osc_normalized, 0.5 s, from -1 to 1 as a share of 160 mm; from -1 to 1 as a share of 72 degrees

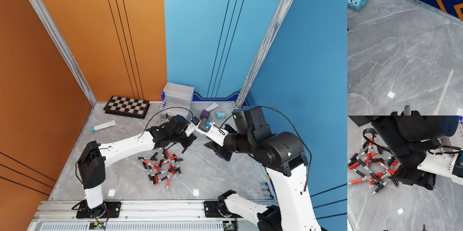R 156 -185 394, 48 49 -73, 85 -48 24, 28. L 291 -161 212, 35 -71 -62, -87 -49 7, 14. Camera -126 -55 878, 65 0 -76, 0 -100 0

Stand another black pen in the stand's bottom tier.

[0.001, 0.002, 0.001, 0.000, 0.000, 0.000, 0.42, 0.377, 0.760, 0.182, -0.393, -0.118, -0.106, 1.00]
